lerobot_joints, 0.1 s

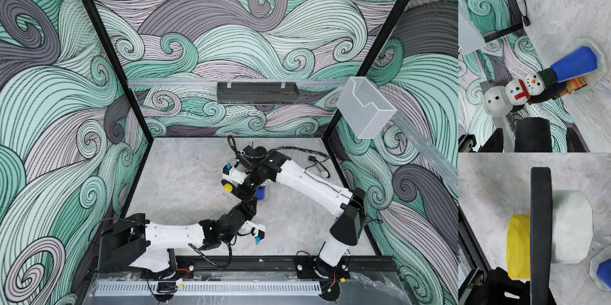R joints 49 101 96 -66 -16 -8, 227 24 191, 0 42 -91, 86 -47 -21, 7. L joints -72 77 32 26 -35 99, 203 -22 167, 78 -57 -26, 1 43 -90, 56. Camera -138 68 869, 66 -1 -75, 0 -100 0
{"right_j1.pos": 48.6, "right_j2.pos": 101.1, "right_j3.pos": 96.1, "right_j4.pos": -66.1, "right_j5.pos": -16.2, "right_j6.pos": -8.4, "right_grip.pos": 8, "left_j1.pos": -71.9, "left_j2.pos": 76.8, "left_j3.pos": 32.1, "left_j4.pos": 25.8, "left_j5.pos": -34.9, "left_j6.pos": 99.3, "left_grip.pos": 57}

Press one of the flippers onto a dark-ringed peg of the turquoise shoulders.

{"right_j1.pos": 48.6, "right_j2.pos": 101.1, "right_j3.pos": 96.1, "right_j4.pos": -66.1, "right_j5.pos": -16.2, "right_j6.pos": -8.4, "right_grip.pos": 0, "left_j1.pos": -71.9, "left_j2.pos": 76.7, "left_j3.pos": 32.3, "left_j4.pos": 25.7, "left_j5.pos": -34.9, "left_j6.pos": 99.3, "left_grip.pos": 16}
